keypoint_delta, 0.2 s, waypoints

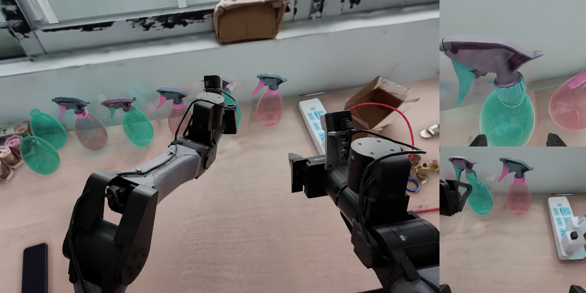R 166 470 337, -14 44 89, 99 1 16, 91. L -12 573 570, 22 36 91, 97 -15 -17, 49. Camera 713, -3 79 61, 100 4 0

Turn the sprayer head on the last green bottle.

R500500500496500499504500501 L483494523521497487526514494
